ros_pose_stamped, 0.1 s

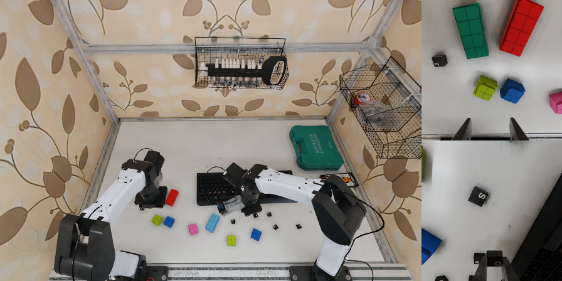R 225 -74 48, 0 0 -100, 95 30 0, 14. L 218 262 103, -1 0 -100, -1 -100 0, 37. Camera -123 52 905, 63 1 -78, 0 -100 -1
right_pose: {position: {x: 0.2251, y: -0.0736, z: 0.0484}, orientation: {x: 0.591, y: 0.807, z: 0.000, w: 0.000}}
right_gripper: {position: 0.0142}
left_pose: {position: {x: 0.2175, y: 0.2625, z: 0.1032}, orientation: {x: -1.000, y: 0.004, z: 0.006, w: 0.001}}
left_gripper: {position: 0.0365}

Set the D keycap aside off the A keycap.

right_pose: {position: {x: 0.2256, y: -0.0685, z: 0.0333}, orientation: {x: 0.476, y: 0.879, z: -0.007, w: -0.002}}
right_gripper: {position: 0.0000}
left_pose: {position: {x: 0.2175, y: 0.2626, z: 0.1030}, orientation: {x: -1.000, y: 0.004, z: 0.006, w: 0.001}}
left_gripper: {position: 0.0360}
